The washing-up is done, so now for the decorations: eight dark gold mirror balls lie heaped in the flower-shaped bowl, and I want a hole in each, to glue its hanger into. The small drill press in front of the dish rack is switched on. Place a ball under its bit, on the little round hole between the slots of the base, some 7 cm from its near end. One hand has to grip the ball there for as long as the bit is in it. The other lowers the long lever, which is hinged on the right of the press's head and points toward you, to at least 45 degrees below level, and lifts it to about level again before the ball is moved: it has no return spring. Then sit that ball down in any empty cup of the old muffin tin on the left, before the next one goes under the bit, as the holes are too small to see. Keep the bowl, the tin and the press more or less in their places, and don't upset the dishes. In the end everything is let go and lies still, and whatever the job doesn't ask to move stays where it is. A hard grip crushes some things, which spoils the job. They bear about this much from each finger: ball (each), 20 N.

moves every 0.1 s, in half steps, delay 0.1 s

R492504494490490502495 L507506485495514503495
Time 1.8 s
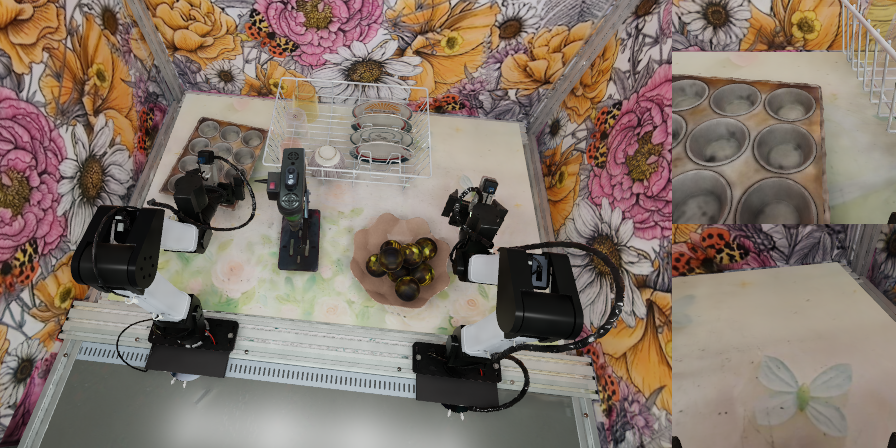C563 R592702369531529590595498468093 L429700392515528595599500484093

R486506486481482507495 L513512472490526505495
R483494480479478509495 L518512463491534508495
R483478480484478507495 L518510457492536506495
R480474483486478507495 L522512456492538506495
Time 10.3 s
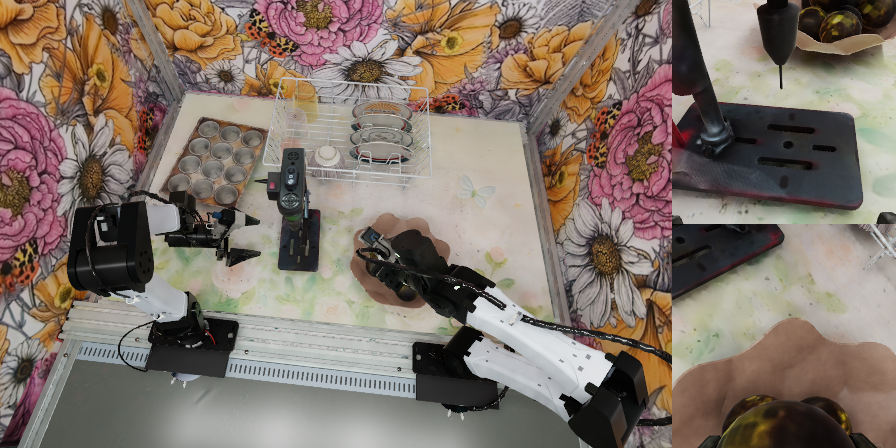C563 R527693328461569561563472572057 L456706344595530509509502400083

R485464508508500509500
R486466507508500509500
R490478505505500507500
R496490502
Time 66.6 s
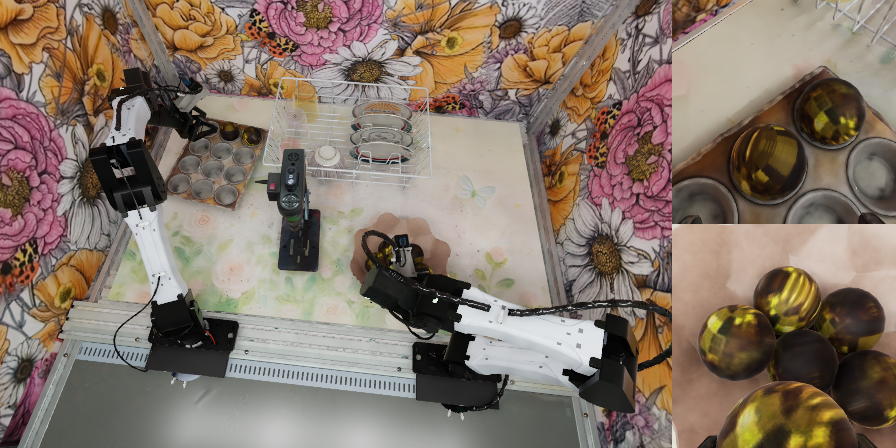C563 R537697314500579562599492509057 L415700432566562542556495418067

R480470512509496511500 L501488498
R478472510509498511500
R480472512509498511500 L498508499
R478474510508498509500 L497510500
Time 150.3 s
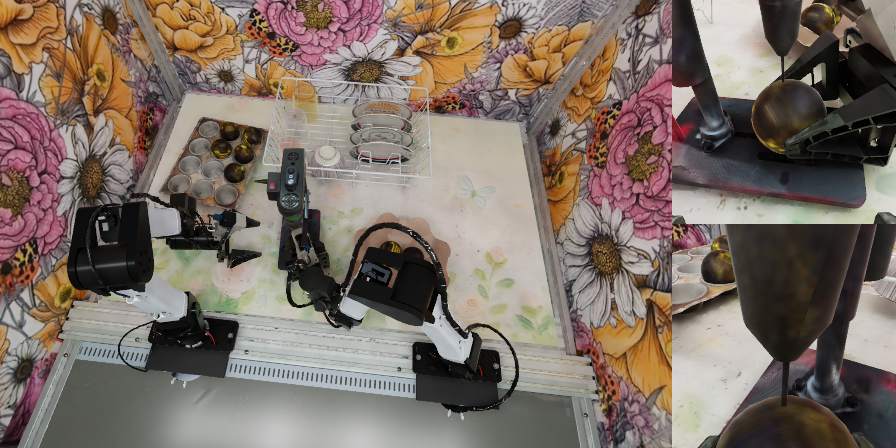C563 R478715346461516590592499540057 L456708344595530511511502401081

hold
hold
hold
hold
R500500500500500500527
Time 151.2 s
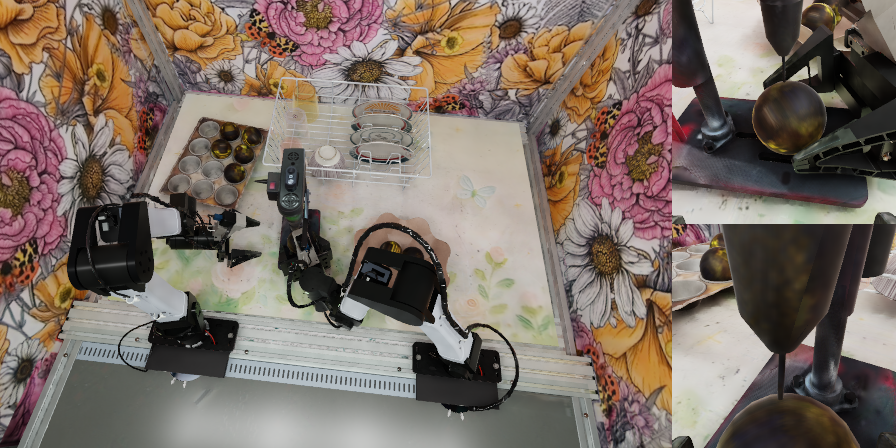C563 R478715346461517590592498540083 L456708344595530511511502401081

hold
R505490491495500512500 L506502508503498497500
R510482482491500523500 L514504514505498494500
R517464467485500537500 L525508514506500490500
R515434458481498550500 L535510509506502487500
R512414449478494557495 L540508505503504484500
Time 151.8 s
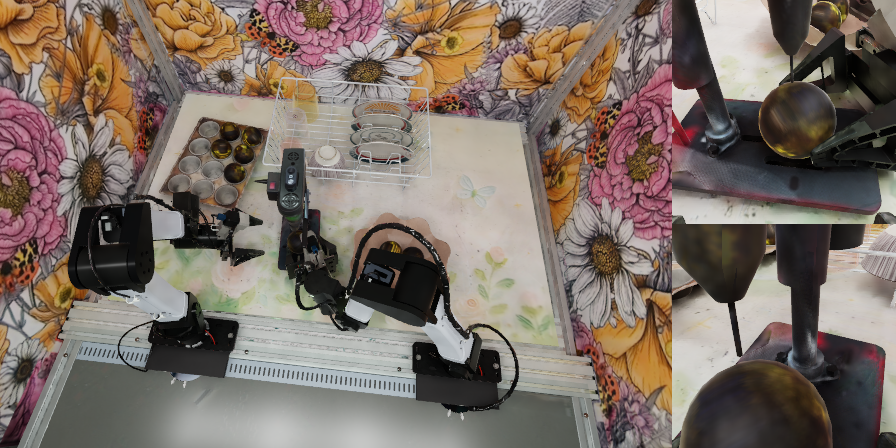C563 R482717343461520590592506538083 L459709345595529511511504401081

R508414444475490557495 L540504505501506483500
R511428441467486551500 L540496508503506481500
R512438442464482545500 L540492508504506483500
R518440445461476543500 L543490508503506484500
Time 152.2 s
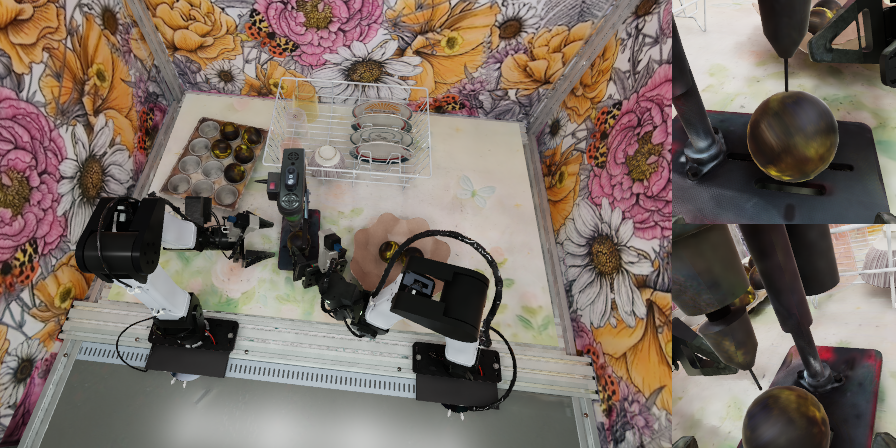C563 R486703336454517587585535539079 L465712345597524509508502400081

R524444447461472540500 L545486509503504487500
R536452455460470537500 L548486509503502490500
R545458465460470534500 L549490507504500493500
R542462473460470532500 L543494511505498494500
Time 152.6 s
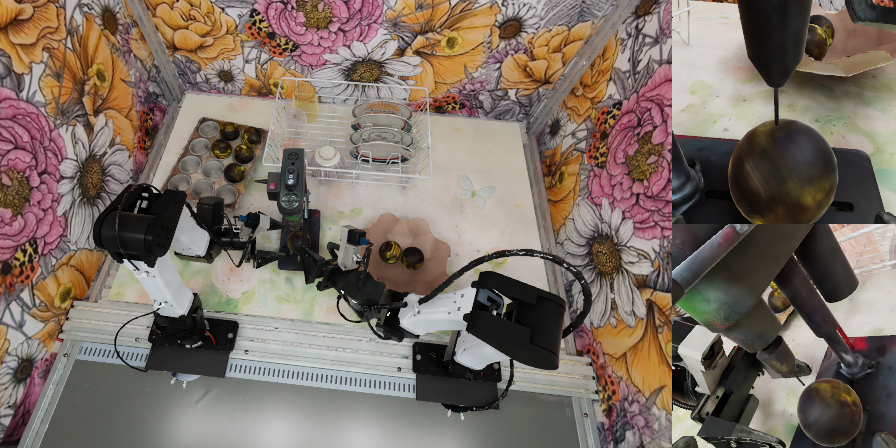C563 R493690329439517577568562540079 L474712344598519503503498400081

R533464473460468529500 L539498512507494495500
R511458472460466526500 L531500513507492495500
R492454472458466525500 L528498511508492496500
R460448476458464522500 L519500508507492498495
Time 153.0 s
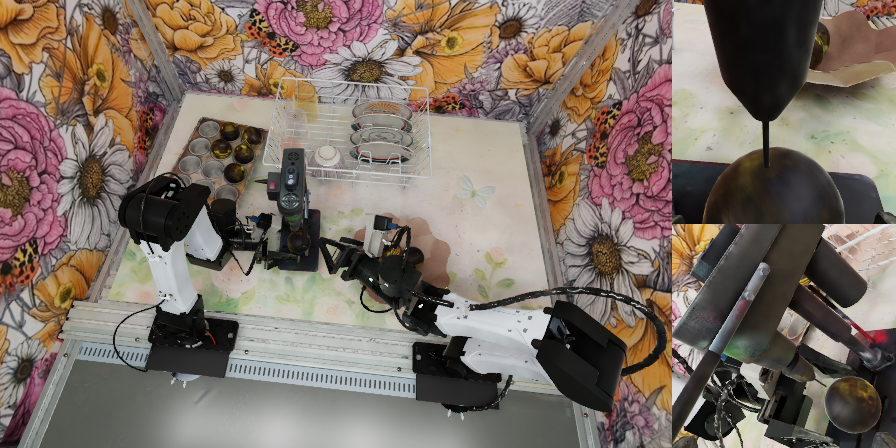C563 R499682329430517569554576536079 L479714344598517501502496400081

R440434484462464523500 L515500507507494498495
R444440486470470519500 L508502506505494497495
R447464492473474514500 L505500507506494500495
R451480495475478508500 L501496508507494498495
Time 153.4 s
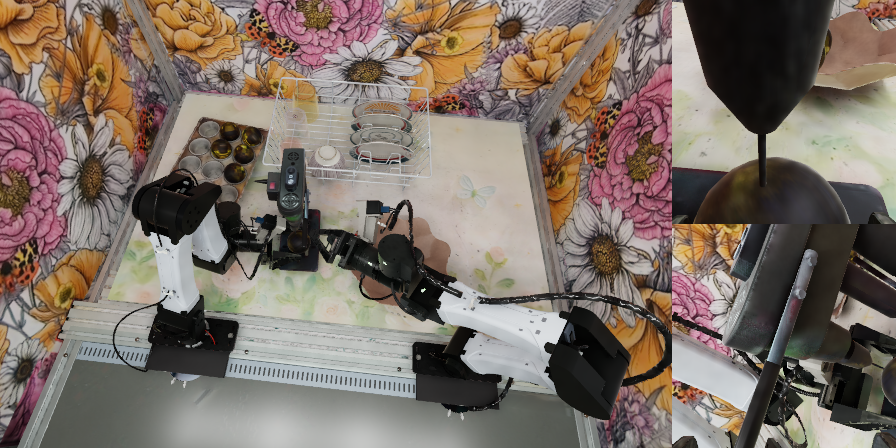C563 R492675328420520556541587528079 L481715344599517501502495400075

R452480501479482506500 L501492508508494499495
R458472503485484508500 L502492507508496499500
R472468499492488509500 L500494506508496499500
R479474500494492508495 L500496503506496500495
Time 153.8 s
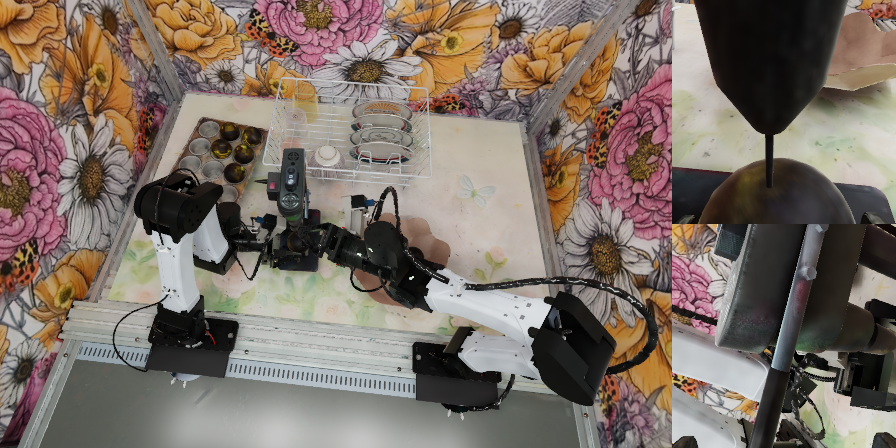C563 R486676329416525547539590521079 L481715344599516503503495400070

R482478500496494507495 L499496502506498500495
R480480504498494506495 L500498500503498500495
R479480506498494506495 L500500500500500500495
R478474507499494507495 L500500500500500500495
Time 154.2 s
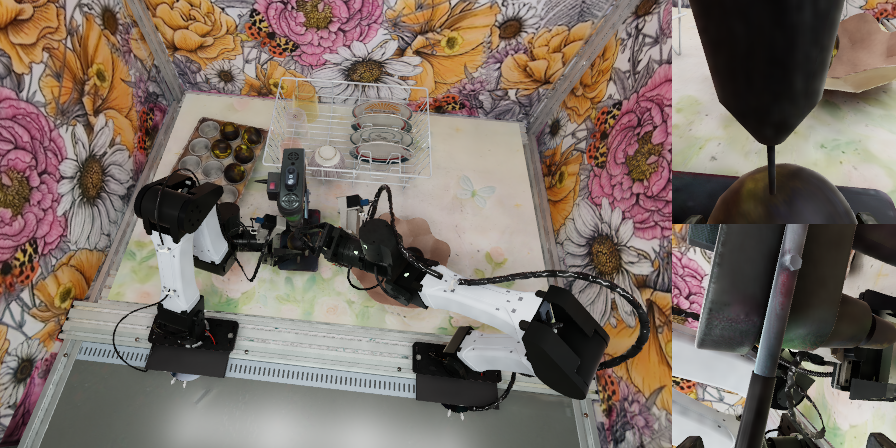C563 R484679329415528545539590518073 L481714345599516504505498400063

R478470507501494508495 L500502500500500500495
R482466506502496510495 L500502500500500500495
R486460504504496511495 L500502500499500502495
R489456504505496512495
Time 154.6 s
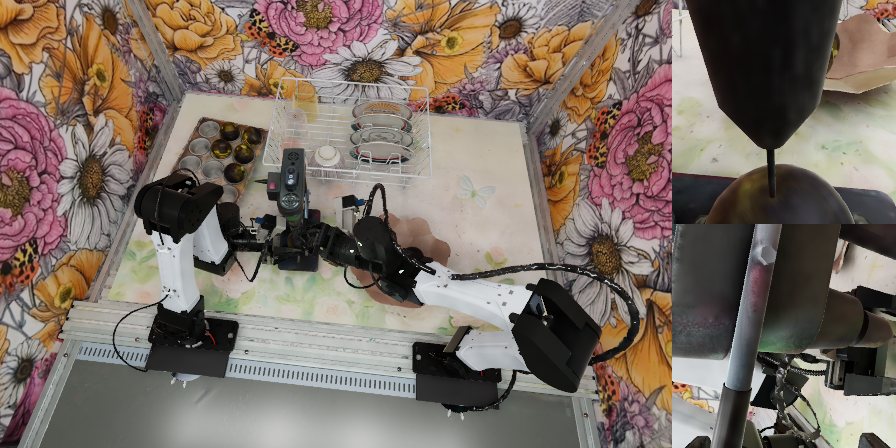C563 R483681330415530543540590515066 L481714345599516505505499400057

R489456504507496511495
R490458505505498510495
R490460505505498510495
R492466504505498507495
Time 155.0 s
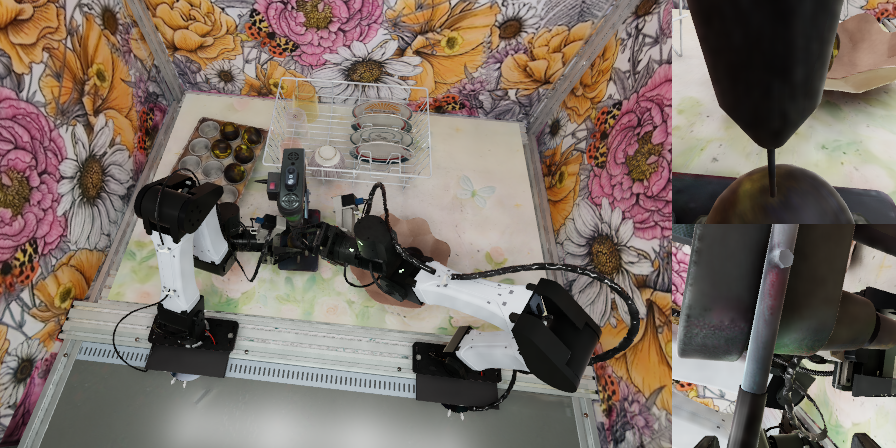C563 R482679330414528542538591516059 L481714345599516505505499400057

R496478502503498505495
R498488499503498503495
R500492500502500501495
R500494500502500501495
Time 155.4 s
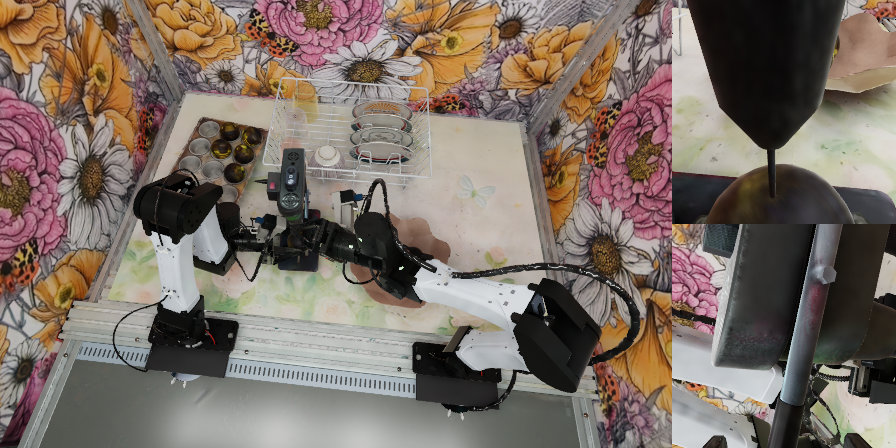C563 R481676331413526542536592518052 L481714345599516504505498400057

R500494500502500501495
R500494500502500501495
R500494500
R500494500
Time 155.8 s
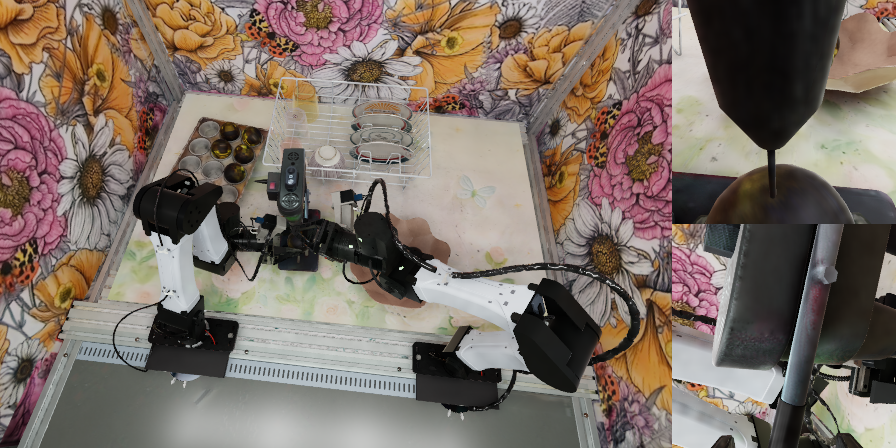C563 R481676331413526542536592518046 L481714345599516504505498400057

R501494498
R501496498
R501496498
hold
hold
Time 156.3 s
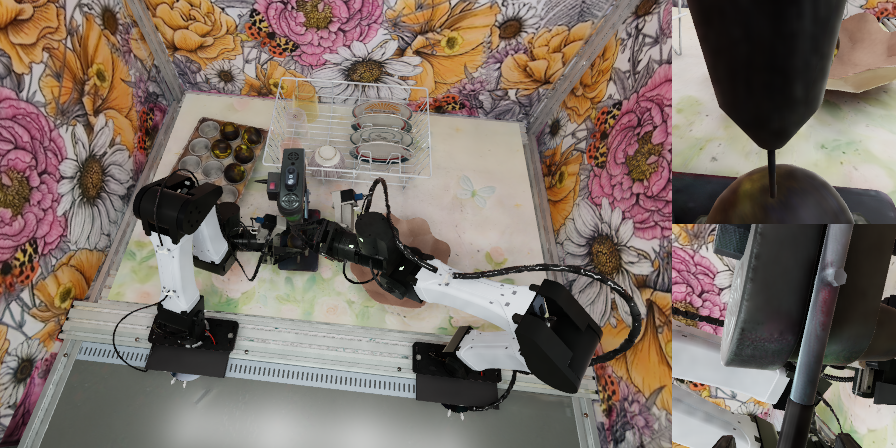C563 R481675331413525542535592518045 L481714345599516504505498400057

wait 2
R497508497510494501495
R494512498520490501495
R494538498528484501495
R498578499531480492495
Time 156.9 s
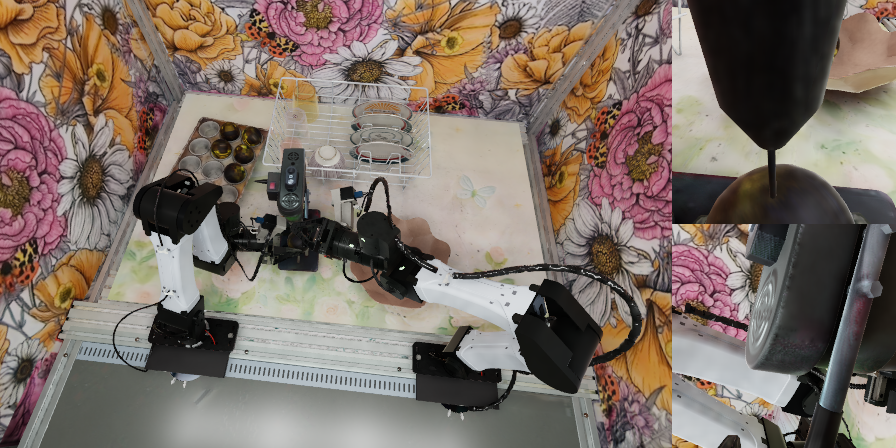C563 R481673331411519542532591525041 L481714345599516504505498400057

R501606498530478486495
R503606497533478486495
R504602501536476483495
R509602502537476479495
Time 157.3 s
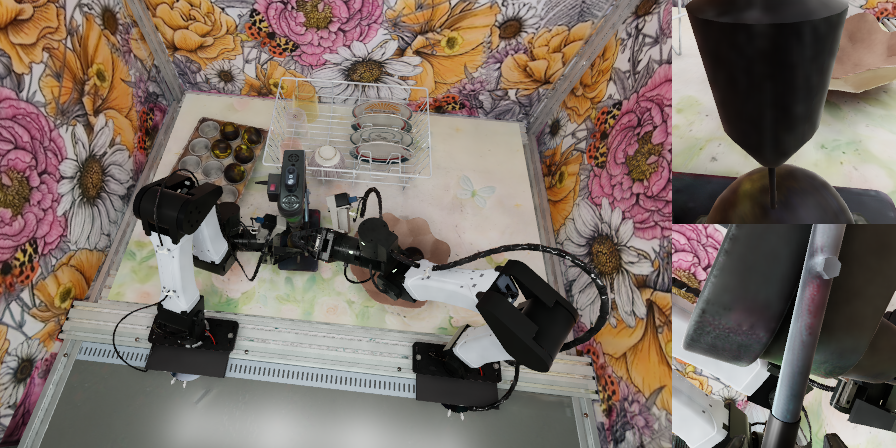C563 R480684332408516535531585542034 L481714345599516504505498400057

R510598506538476474495
R513598509537476471495
R517598514534478469495
R514596520533480468495
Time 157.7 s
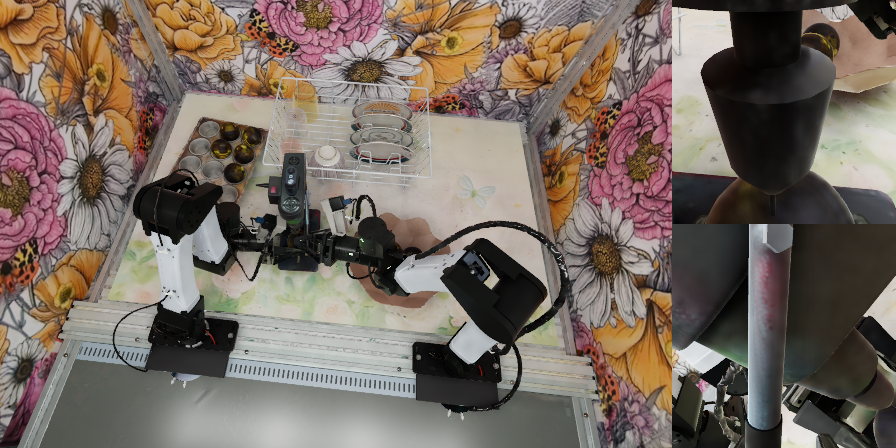C563 R480694335406517528532572561028 L481714345599516504505498400057

R512580520523486473495
R513572519514492475500
R513552509500498479500
R513540500489502482500
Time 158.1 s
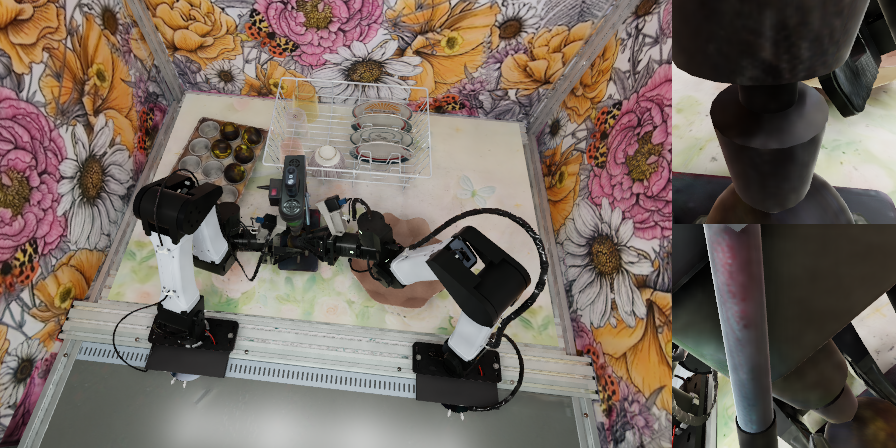C563 R481699339405520524531559575023 L481714345599516504505498400057

R514518493480506486500
R513496488478508489500
R512472486477510493500
R507458482477512499500
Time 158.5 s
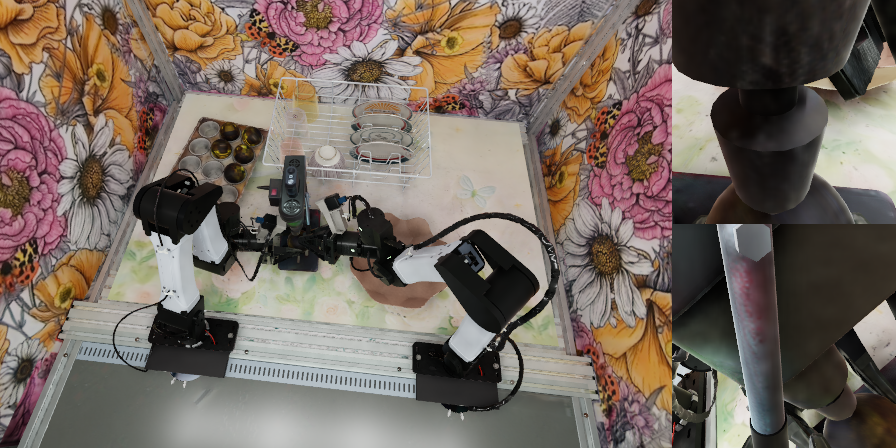C563 R482695338406523525534560573023 L481714345599516504505498400057

R504466477468516504500
R499474467458518509500
R497472461453518512500
R499472457453520512500
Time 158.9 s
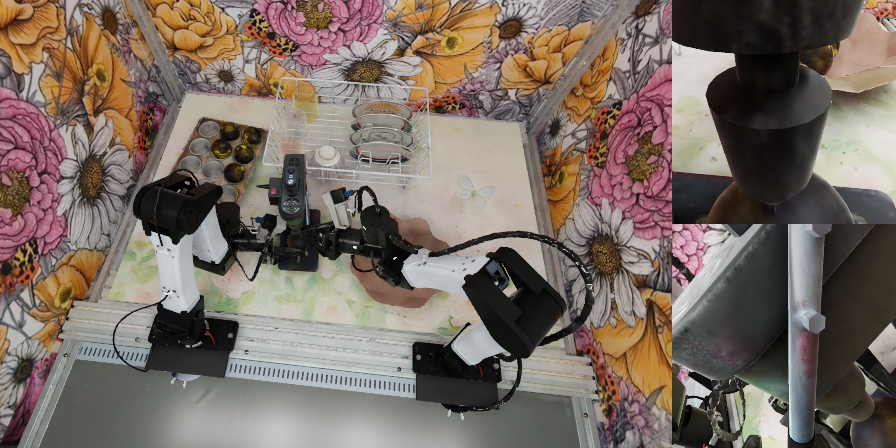C563 R483688337408523531538568562023 L481714345599516504505498400057

R499470457453520512500
R501472459453520512500
R501474464451522508500
R500474469452522507500
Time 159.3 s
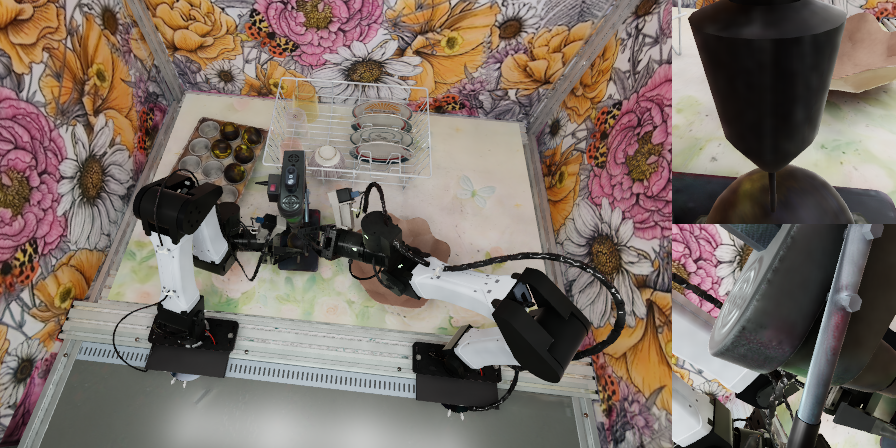C563 R483680332410521537538581544023 L481714345599516504505498400057

R498464477455522506500
R495450485459520508500
R492448488471514509500
R491450489479510509500
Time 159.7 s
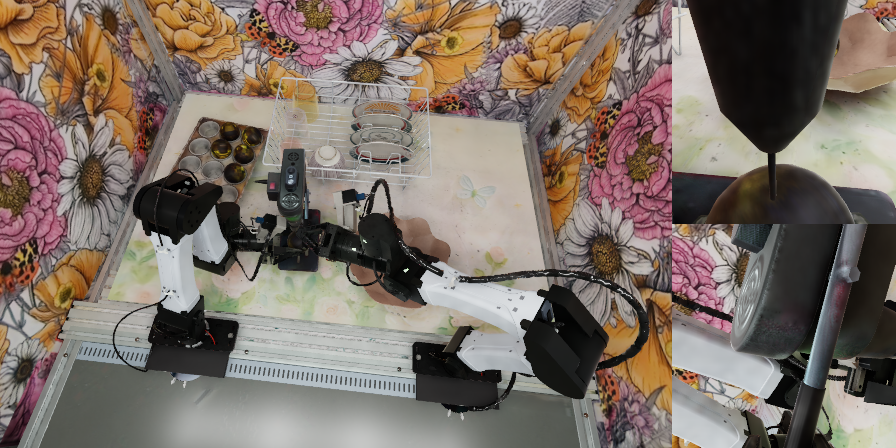C563 R483673329413526543538589523023 L481714345599516504505498400057

R491468489489504507500
R492482491493502505500
R502488488497498497500
R511492483496496492500
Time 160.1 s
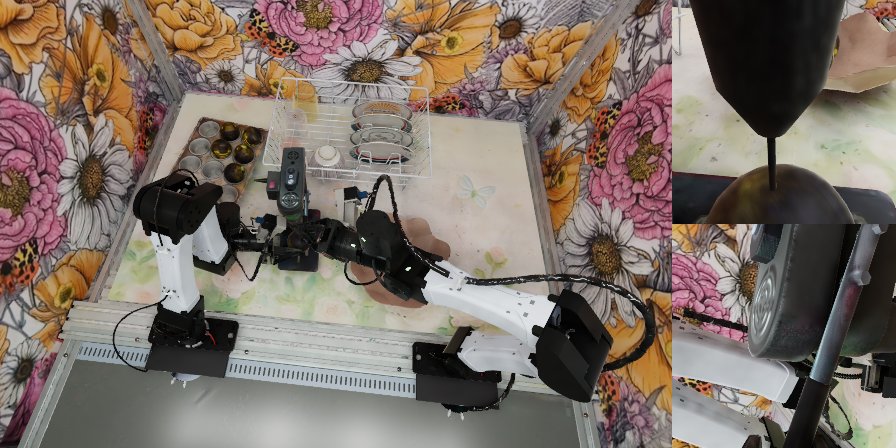C563 R483670329415527545538591516023 L481714345599516504505498400057

R523492483499494486540 L490500497500498500500
R531496485501494483540 L481498492499496502500
R547508485503492471529 L467492490497492503500
R563526488501492462508 L452486491499488504500
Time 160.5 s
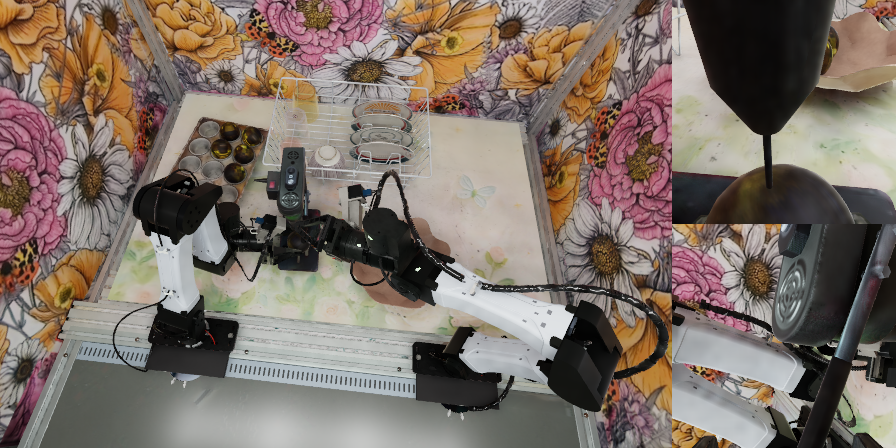C563 R486666327414528543539590519063 L481714345598517505505498400057

R575542485503492453500 L442478500500482503500
R582552481504490449500 L438472508504482501500
R583566476503488444500 L437460525508480499500
R582572478501488443500 L437452533513480498500
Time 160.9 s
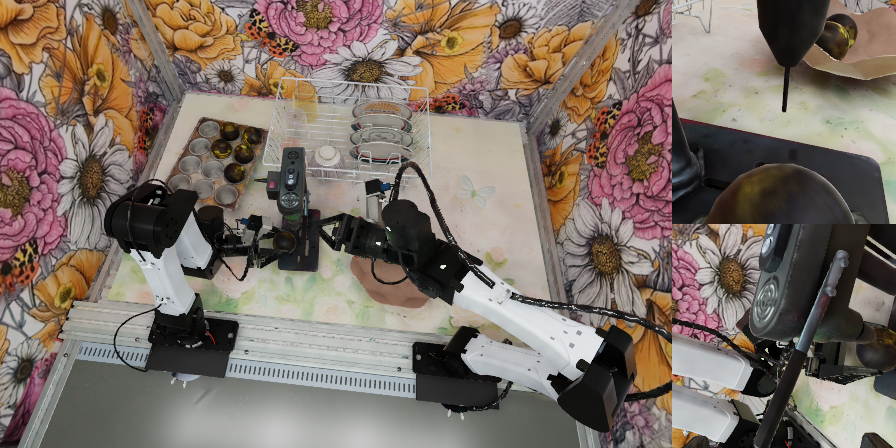C563 R497665327420539545553581524069 L471714345596521517518493402057

R582576478501488443500 L439448540514482499500
R583578476501488443500 L441450542513484498500
R583576473501486443500 L443450549513486498500
R585574475500486445500 L445450553514486499500
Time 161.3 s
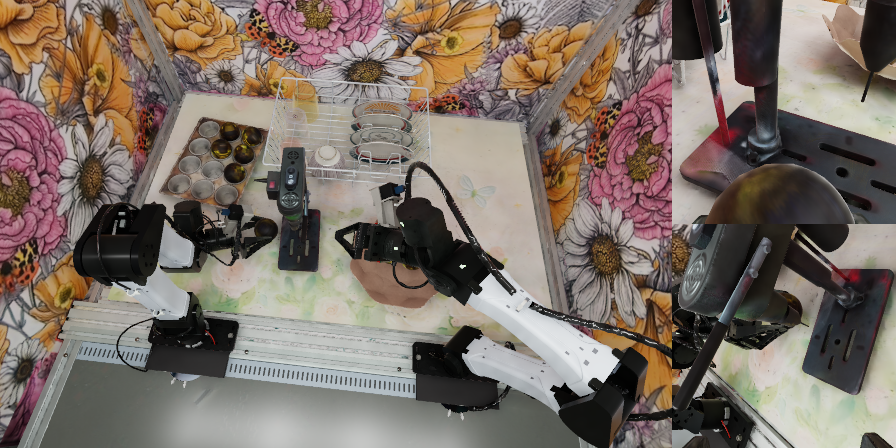C563 R509671326429554545569566530069 L459709353591524533535495406057

R585570475498486443500 L446450554513488500500
R586570476498488443500 L445450556513488503500
R587568474498488443500 L444452560513488506500
R590568474498488443500 L443458561511486509500
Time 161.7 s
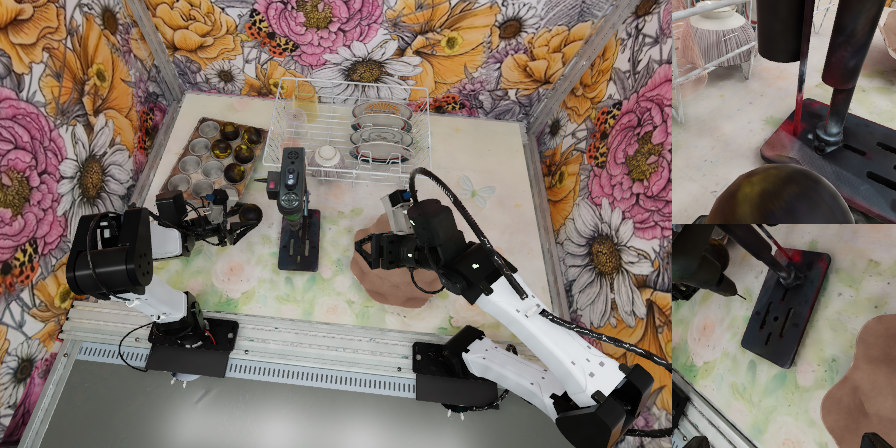C563 R520677324440567544580548536069 L449706362586526543546495411057

R592568476498490443500 L440464562511486512500
R589568476495490444500 L436466566511484515500
R568560476492492457500 L456472549511492512500
R563562475490494460500 L460476544509494511500
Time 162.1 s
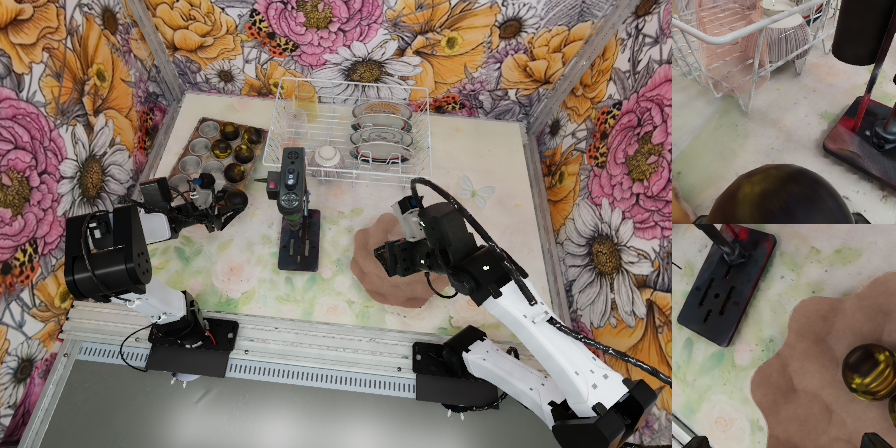C563 R531681324454576546587528540069 L439703372580532551555497416057

R562562474488494461500 L462480541508494509500
R563564472488496461500 L457476547509492511500
R552560473486496467500 L469472539513496509500
R546558474483498470500 L473472535513498509500
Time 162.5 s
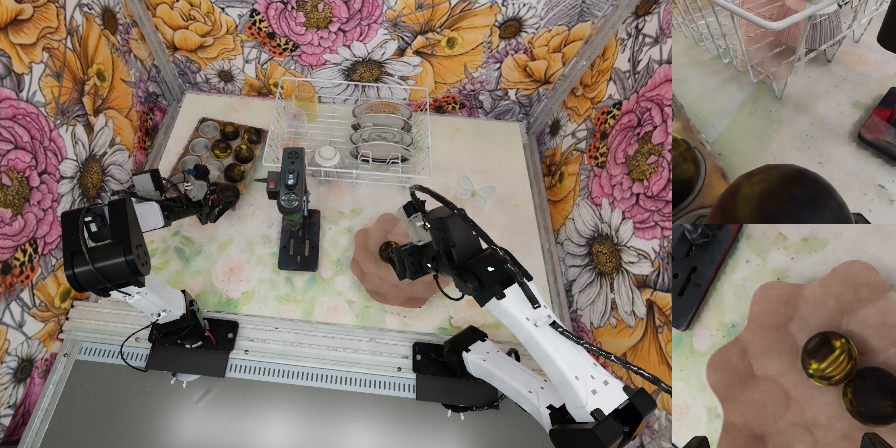C563 R538684324463580548589516543069 L434704376576538553559496419057

R543556474484498473500 L474472533513498506500
R542556473482500474500 L473470535513498506500
R540556471484500476500 L476470535516498506500
R537552471483500477500 L478470532516500506500
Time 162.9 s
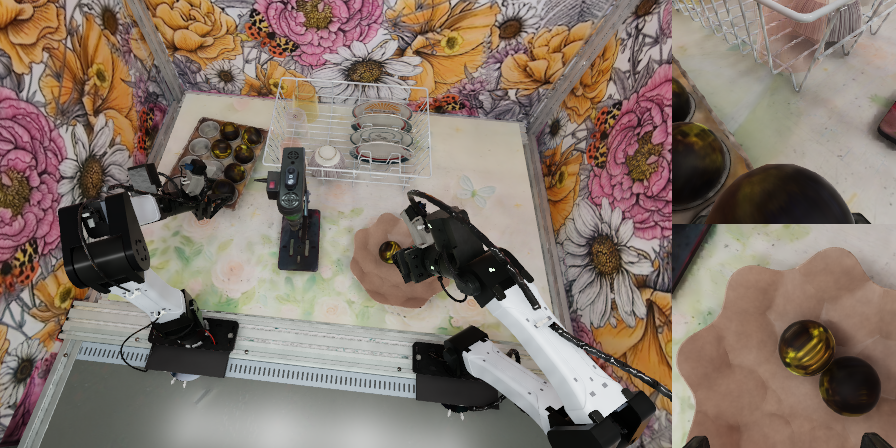C563 R542686323469582548589508544069 L430705379573541554561496421057

R536552473484500479500 L478470532516500506500
R535550474483500480500 L477468533516498506500
R535552472483500480500 L478466532516498506500
R529548472481500482500 L484466528517500504500
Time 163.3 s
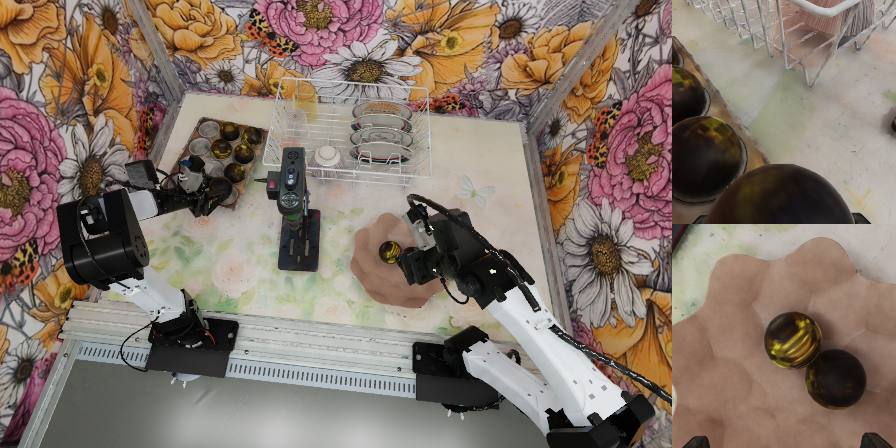C563 R544687323472583549589504545069 L428705381572544555562497422057

R525546471482500484500 L486468525519502503500
R522544474480500486500 L491468523519502503500
R521542473482502487500 L492468522519502503500
R519542474482502487500 L492464522520502501500
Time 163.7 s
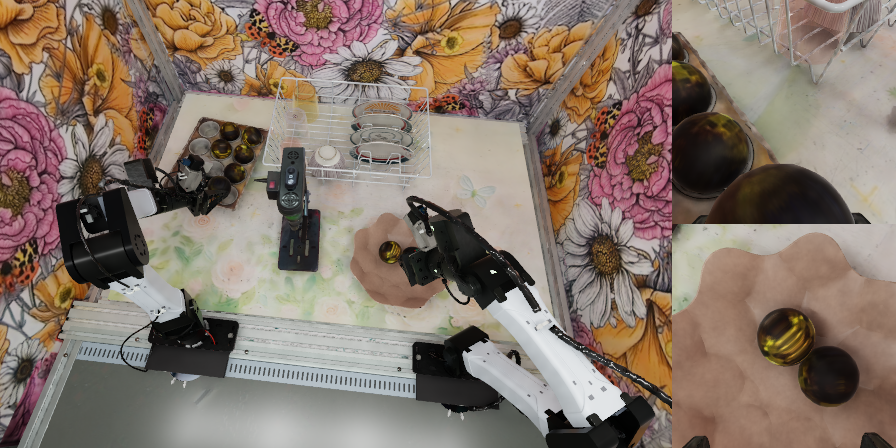C563 R545687323473583549589502545069 L428705382571545555562497422057

R518542473482502487500 L492464522520502501500
R515536476483502489500 L493466520518502500500
R510524482488500492500 L497470516516502500500
R505512491493502496500 L501476508511504499500
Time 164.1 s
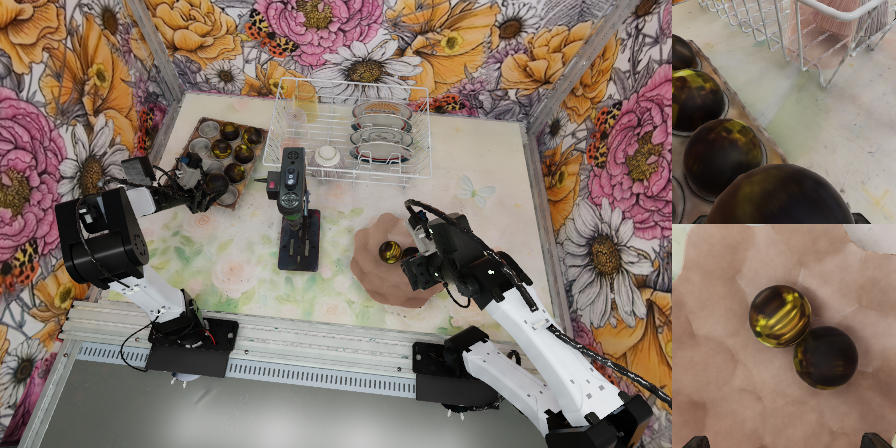C563 R547691321477587545590501544069 L426704384570543557563500422057

R503506497 L503482503507504498500
L504486501504502498500
L503492500
L501494498
